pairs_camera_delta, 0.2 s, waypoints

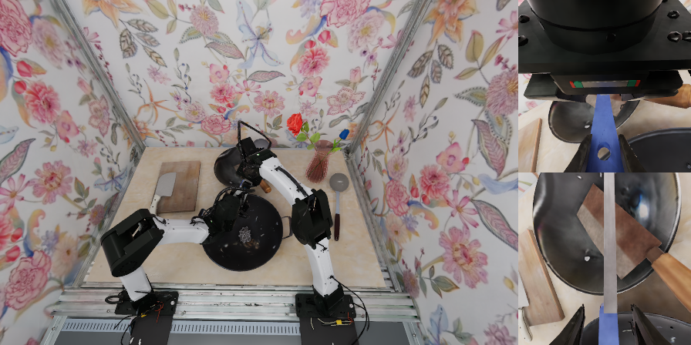R -52 19 924, -24 24 94, 87 48 10, 48. L -74 71 881, 22 -57 79, 87 49 11, 25. Camera 875, 1 -64 -77

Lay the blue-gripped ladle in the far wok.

R: position x=+1 y=+2 z=+1 rotation rx=-0.4 ry=+0.3 rz=-0.3 grip=+1 | L: position x=+1 y=-2 z=-3 rotation rx=+0.3 ry=+0.2 rz=-0.3 grip=-25
